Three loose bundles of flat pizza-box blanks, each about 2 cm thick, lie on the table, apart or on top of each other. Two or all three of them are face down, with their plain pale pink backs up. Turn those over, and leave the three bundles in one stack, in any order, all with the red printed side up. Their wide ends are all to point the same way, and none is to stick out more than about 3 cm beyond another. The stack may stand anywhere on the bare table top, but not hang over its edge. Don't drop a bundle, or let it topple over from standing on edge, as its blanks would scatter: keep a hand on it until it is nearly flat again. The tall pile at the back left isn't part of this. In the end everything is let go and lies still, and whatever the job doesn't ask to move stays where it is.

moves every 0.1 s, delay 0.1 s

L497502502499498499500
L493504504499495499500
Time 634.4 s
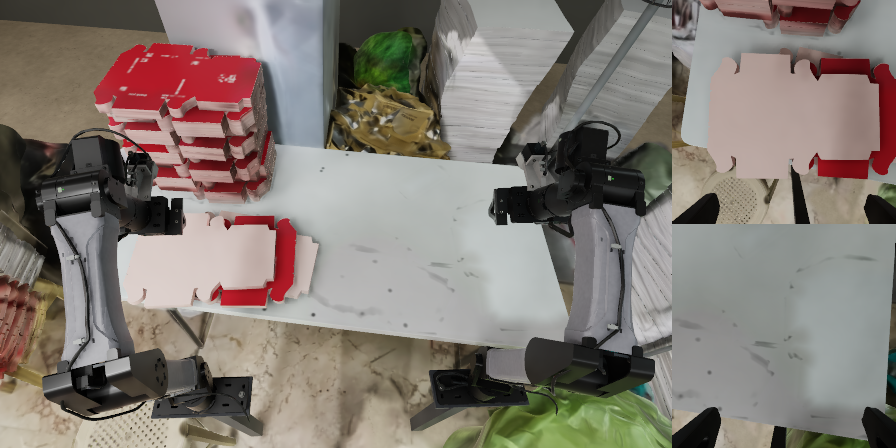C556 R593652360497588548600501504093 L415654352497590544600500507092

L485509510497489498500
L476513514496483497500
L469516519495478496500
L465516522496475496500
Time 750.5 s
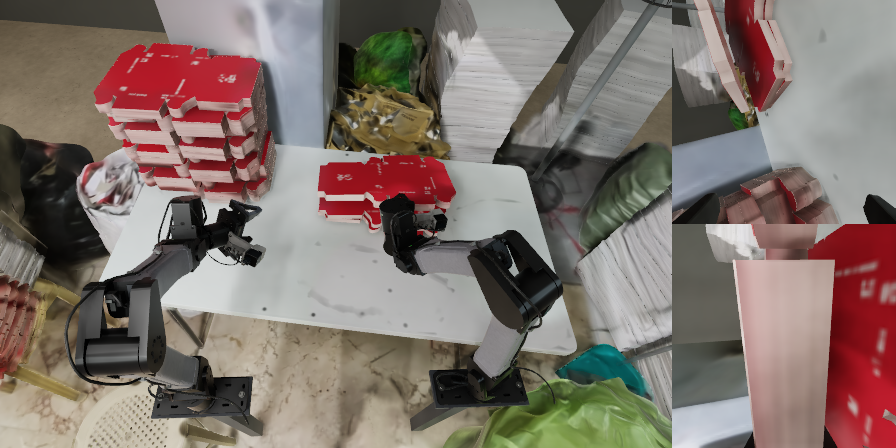C556 R547697401520530593503595469020 L453696381560551562466586463091

R503512508507499506490
R503516506505499505490
R504514504504499503508
R504512502502499502500
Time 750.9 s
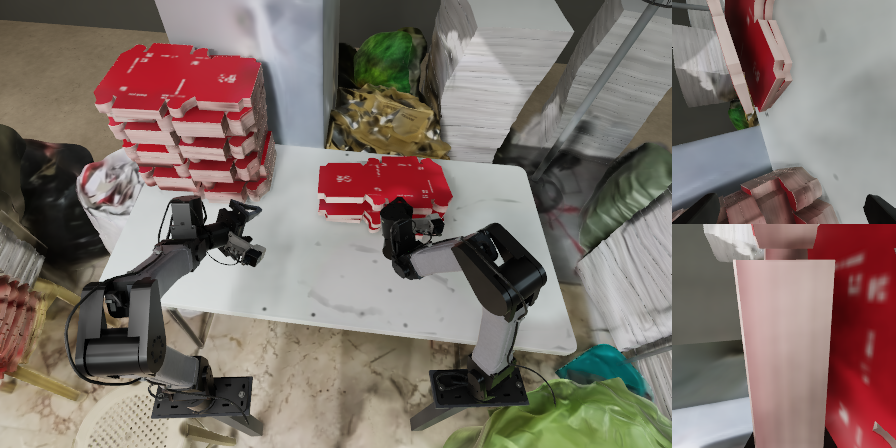C556 R547700404519526595500597474020 L453696381560551562466586463091

R504510500500499502514
R505510499497499502512
R506517498492498500515
R506524497486497497509
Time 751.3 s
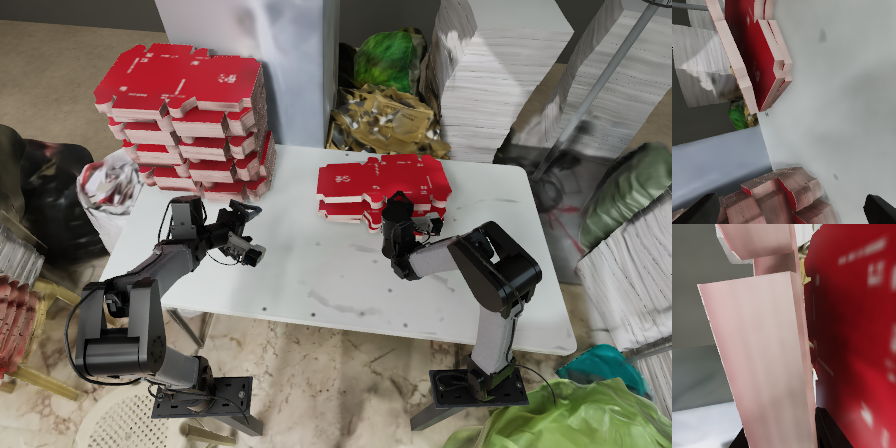C556 R547697405519520596494598481035 L453696381560551562466586463091

R505527497481496496511
R504530497477495495506
R503534495474493495507
R503540492471492495500
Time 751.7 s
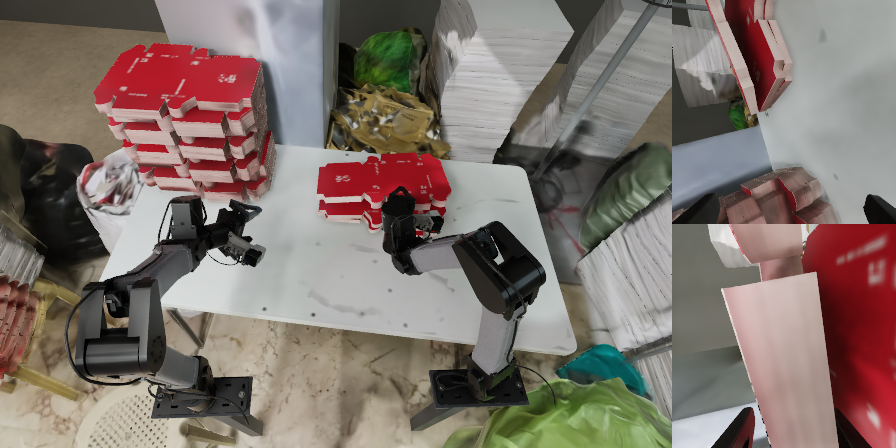C556 R547695407518525595490597477049 L453696381560551562466586463091

R504547489469491494500
R505553486467491494500
R506554480468490493500
R506552474470490493500
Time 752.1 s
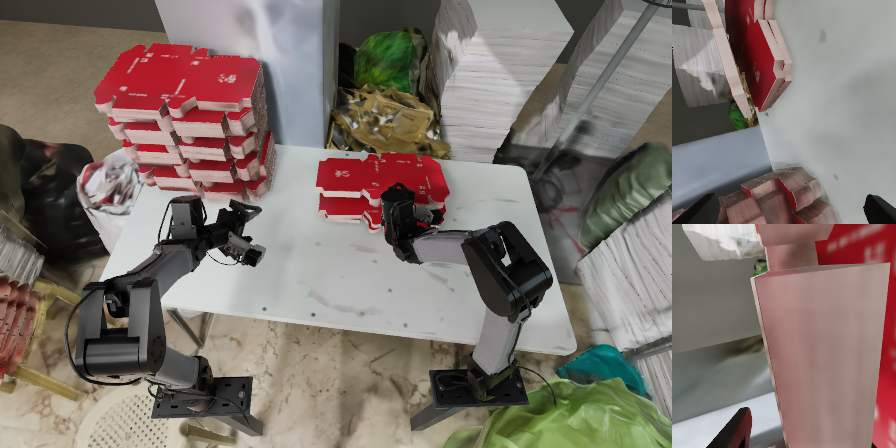C556 R546698409513537592489593464052 L453696381560551562466586463092

R506547464474490493500
R504541456478489493500
R504539449480488492500
R503544444480487491500
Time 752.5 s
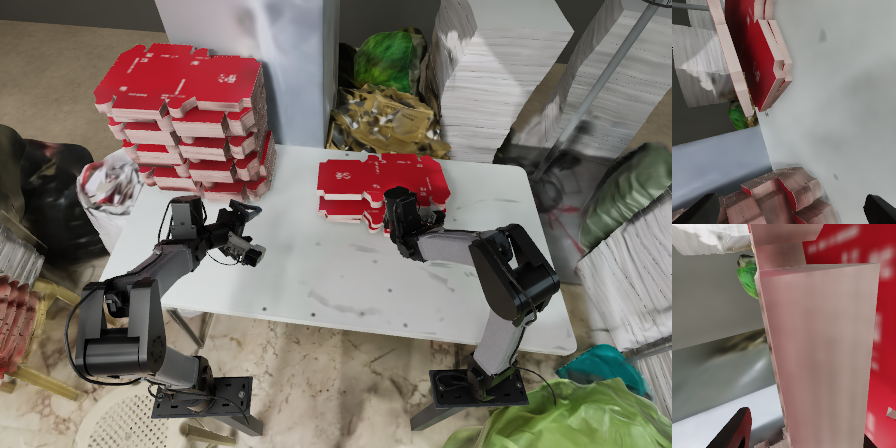C556 R547698406509542590489591459052 L453696381560551562466586463092

R501545443480487490500
R500544444481487490500
R501535442483486490500
R502528441483485490500
